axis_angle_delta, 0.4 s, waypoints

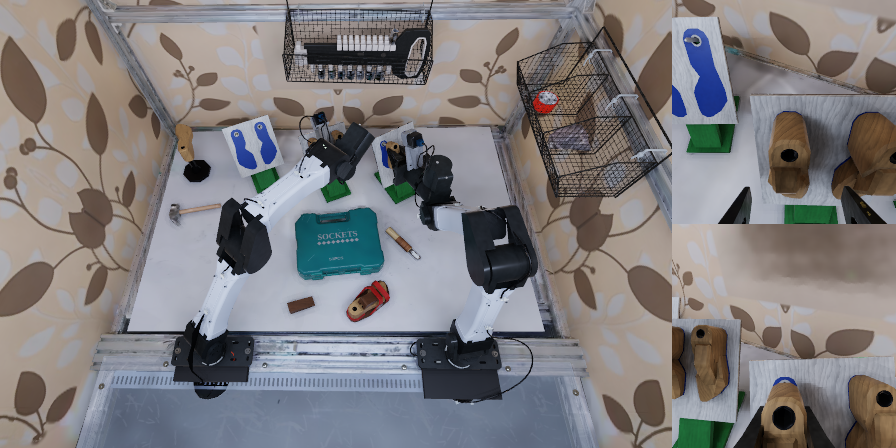R 502 -160 191, 87 48 -12, 48 -88 -2, 23. L 497 40 194, 74 34 -59, 41 -91 -1, 58. Camera -122 -27 947, 47 3 -88, 1 -100 -2

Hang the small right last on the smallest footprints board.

right position: 0.5 0.1 -0.5; rotation: -0.85 0.02 0.52 1.2; gripper: 0.0
left position: 0.0 0.0 0.0; gripper: 5.8
